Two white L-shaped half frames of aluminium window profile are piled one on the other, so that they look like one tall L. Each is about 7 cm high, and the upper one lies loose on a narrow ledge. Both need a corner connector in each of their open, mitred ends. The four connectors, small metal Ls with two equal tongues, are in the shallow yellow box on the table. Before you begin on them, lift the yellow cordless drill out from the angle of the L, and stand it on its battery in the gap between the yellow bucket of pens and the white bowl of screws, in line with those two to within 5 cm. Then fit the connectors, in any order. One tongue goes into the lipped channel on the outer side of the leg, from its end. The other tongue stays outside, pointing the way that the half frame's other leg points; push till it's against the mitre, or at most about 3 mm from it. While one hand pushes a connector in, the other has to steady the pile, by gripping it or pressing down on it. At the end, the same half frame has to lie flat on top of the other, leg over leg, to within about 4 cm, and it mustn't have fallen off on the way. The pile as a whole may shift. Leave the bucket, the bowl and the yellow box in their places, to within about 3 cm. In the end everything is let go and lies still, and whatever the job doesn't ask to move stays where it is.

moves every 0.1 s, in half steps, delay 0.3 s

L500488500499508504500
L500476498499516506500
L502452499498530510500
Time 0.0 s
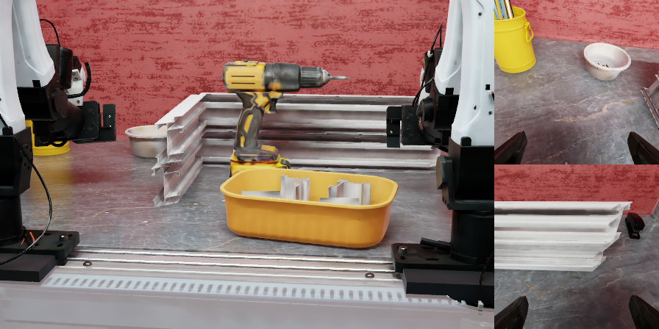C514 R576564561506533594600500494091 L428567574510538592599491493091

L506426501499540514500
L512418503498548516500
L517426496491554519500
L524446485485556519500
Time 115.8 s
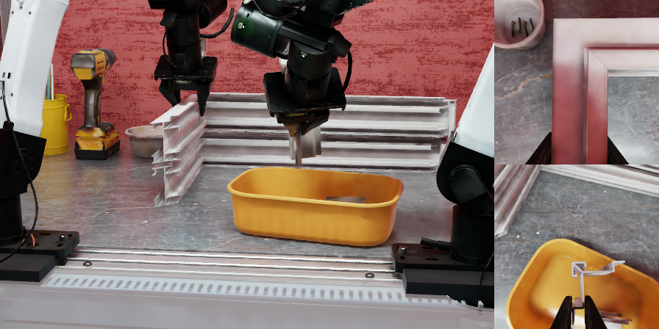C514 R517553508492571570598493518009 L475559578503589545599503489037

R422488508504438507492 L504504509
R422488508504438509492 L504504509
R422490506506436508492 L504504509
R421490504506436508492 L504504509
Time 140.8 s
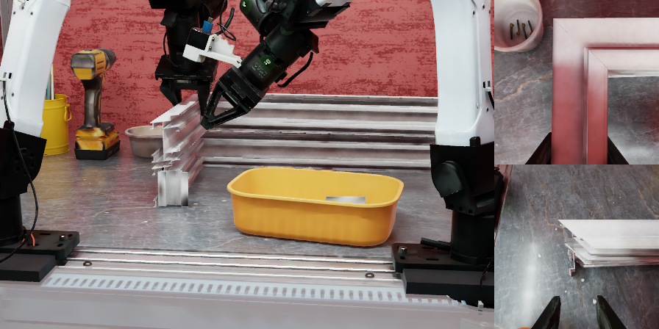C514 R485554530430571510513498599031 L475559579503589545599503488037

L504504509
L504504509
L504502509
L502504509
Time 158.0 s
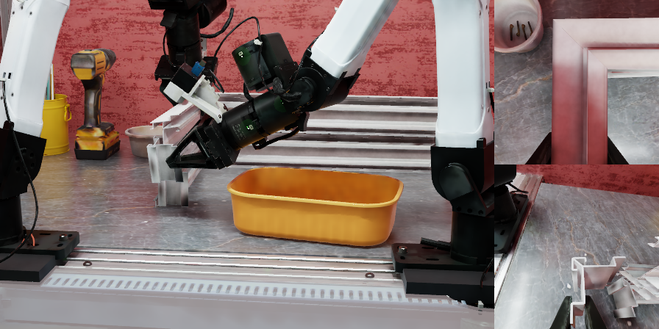C514 R473564510413546519513485598009 L475559579503589545599503487037

R493482504504498509492 L499504494500492500490
R496488501503500505492 L499504494500492500490
R498496500 L499504494498492500490
L499504494500492500490
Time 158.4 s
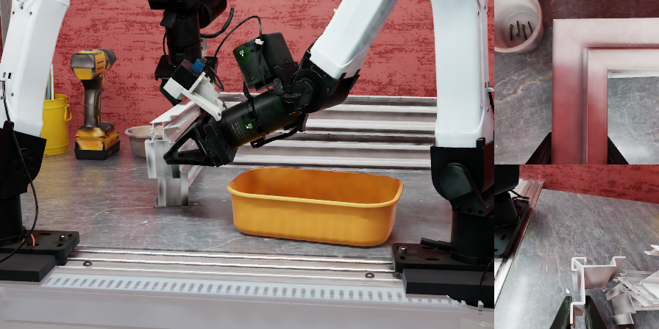C514 R471562510411542518512484598009 L475559579503589545599503487037

L499504494500494500490
L499504494500492500490
L499504494498492500490
L499504494498492500490
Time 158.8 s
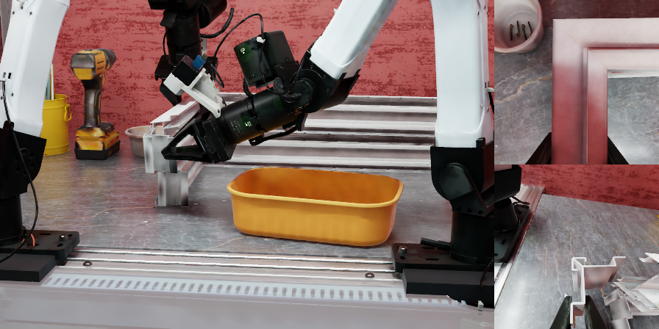C514 R471561511410540519512483598009 L475559579503589545599503487037

R502504500 L499504494500492500490
R502504500 L501504494500494500490
R502504500 L499504494500492500490
L499504494500492500490
L499504494498492500490
L499504494500492500490
L499504494500494500490
R503504505 L499504494500492500490
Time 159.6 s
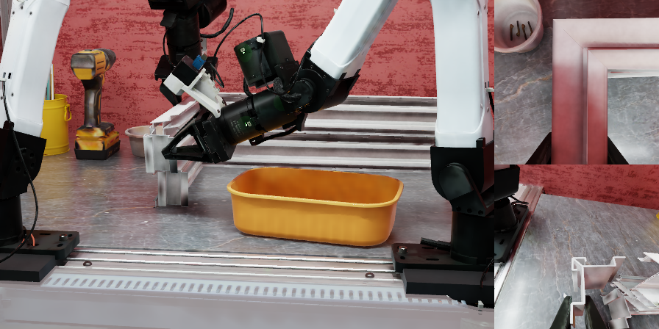C514 R471561511411540519513482598009 L475559579503589545599503487037

R503504511 L499504494498492500490
R502504517500502500492 L499504494500492500490
R501504521 L499504494500492500490
R499502520 L499504494498492500490
R495496519 L499504494498492500490
R493492519 L499504494500494500490
R494490517503496503492 L499504494500492500490
R494492515503496503492 L499504494500492500490
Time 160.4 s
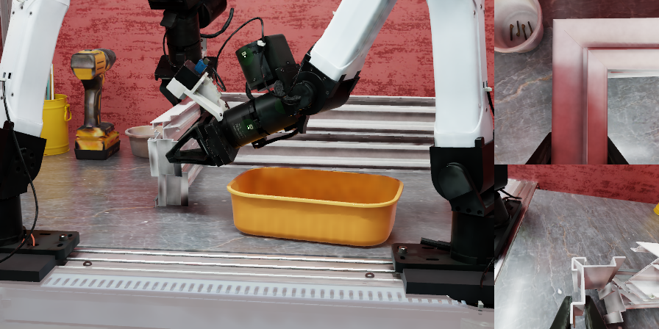C514 R472563514412542521515483597009 L475559579503589545599503487037

R493494511 L499504494498492500490
R492496506 L499504494498492500490
R493494504 L499504494500492500490
R493494504 L499504494500494500490
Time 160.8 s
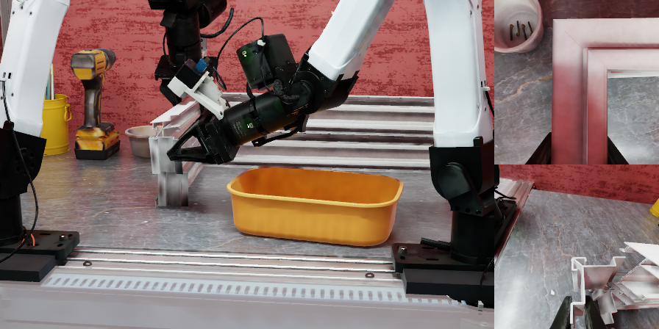C514 R472563517412542522516483597009 L475559579503589545599503487037

R493494504 L499504494498492500490
R493494504 L499504494498492500490
R493494504 L499504494500492500490
R493494504 L499504494500494500490
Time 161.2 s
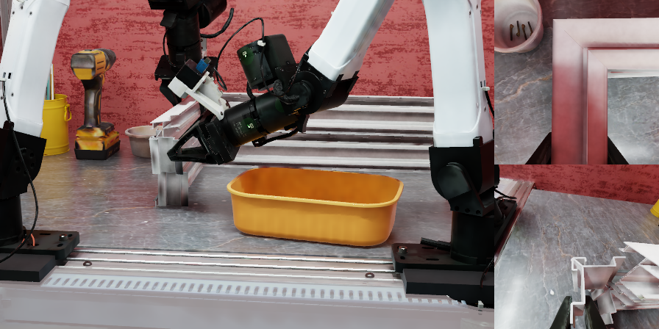C514 R472563517412541521515483597009 L475559579503589545599503487037

R493494504 L499504494500492500490
R493494504 L499504494498492500490
R493494504 L499504494498492500490
R493494504 L499504494500492500490
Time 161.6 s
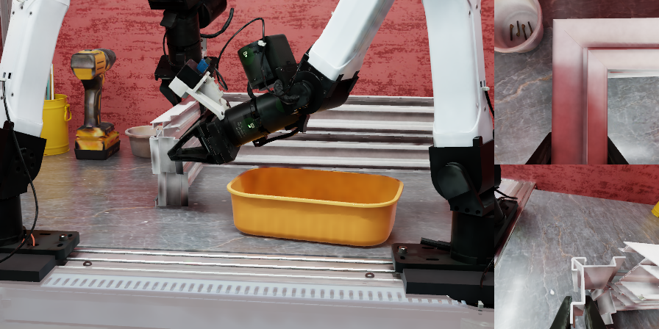C514 R472563517411541520515483597009 L475559579503589545599503487037

R493494504 L501504494500494500490
R493494504 L499504494498494500490
R497492495 L499504494500492500490
R499490487 L499504494498492500490
R499488487 L499504494498492500490
R500486490 L499504494498494500490
R500484490 L499504494500492500490
R498484489 L499504494500492500490
R498484493 L499504494498492500490
R496484499 L499504494498492500490
R497484503 L499504494498494500490
R496486507 L499504494498492500490
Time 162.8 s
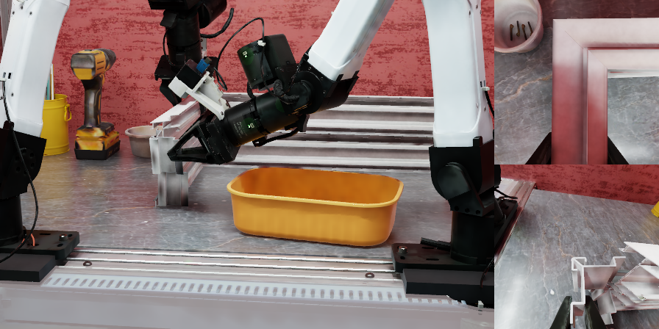C514 R472563517411541521515483597009 L475559579503589545599503487037

R496488509 L499504494500492500490
R494488509 L499504494500494500490
R492490506 L499504494498494500490
R492492506 L499504494498492500490
R492492506 L499504494498492500490
R492492506 L499504494500494500490
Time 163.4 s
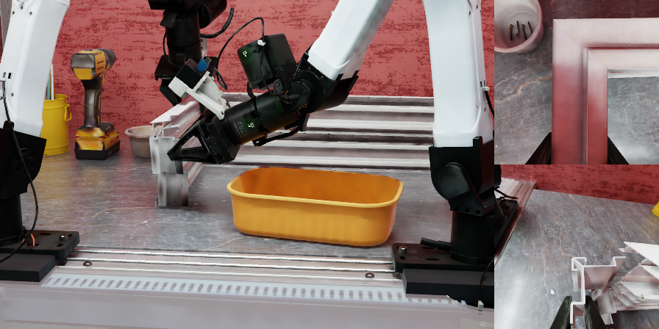C514 R472563517411542520514483598009 L475559579503589545599503487037

R492492506 L499504494500492500490
R492492506 L499504494498492500490
R492492506 L499504494498492500490
R492492506 L499504494498492500490
R492492506 L499504494500492500490
R492492506 L499504494500494500490
R492492506 L499504494498492500490
R492492506 L499504494498492500490
R492492506 L499504494498494500490
R492492506 L499504494500492500490
R492492506 L499504494498492500490
R494492499 L499504494498494500490
R496494493 L499504494500494500490
R497494487 L499504494500492500490
R499494485 L499504494498492500490
R499494485 L499504494498492500490
R498490481 L499504494500494500490
R494484480 L499504494500492500490
R496484481 L499504494498492500490
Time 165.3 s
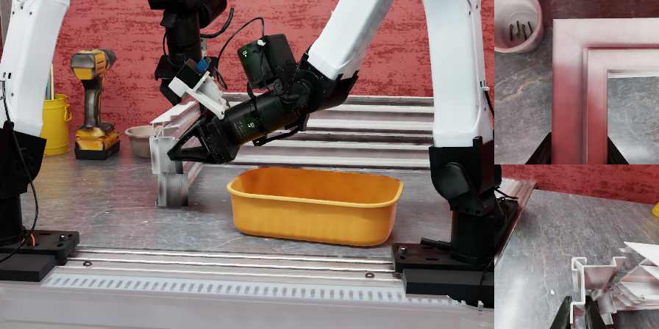C514 R472563517411542520514483597009 L475559579503589545599503487037

R496484481 L499504494498492500490
R501484488 L499504494498492500490
R502484492 L499504494498492500490
R502484492 L499504494500494500490
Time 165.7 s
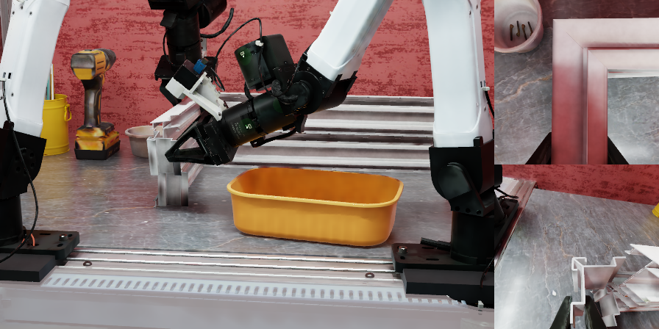C514 R471563516412542521514482597009 L475559579503589545599503487037

R502484492 L499504494498492500490
R504488493 L499504494498492500490
R504496493 L499504494498492500490
R505506495 L499504494498492500490
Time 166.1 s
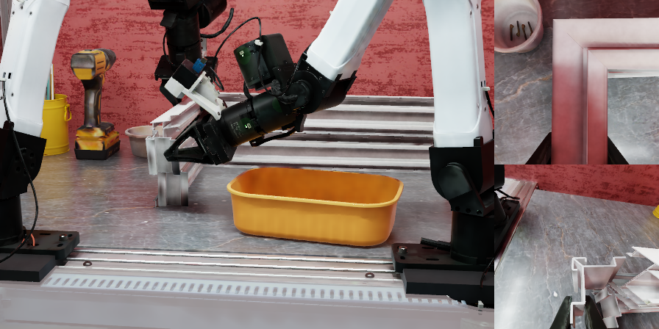C514 R471562515411541521514482597009 L475559579503589545599503487037

R503508497 L499504494498492500490
R502504499 L499504494500492500490
L499504494498492500490
L499504494498492500490
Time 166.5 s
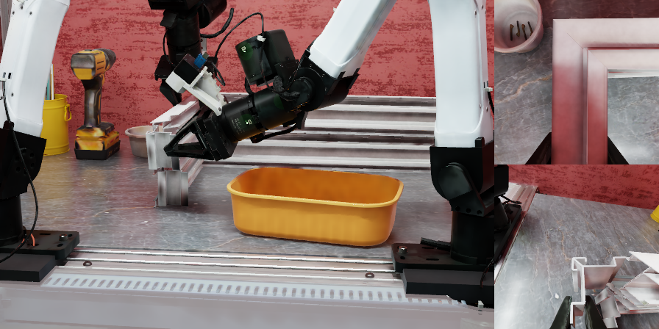C514 R471561514411540521515482597009 L475559579503589545599503487037

R501498506500498502492 L499504494498494500490
R501498513 L499504494498494500490
R501496513 L499504494498492500490
R499498514 L499504494498492500490
R500498518 L499504494500492500490
R499498520 L499504494498494500490
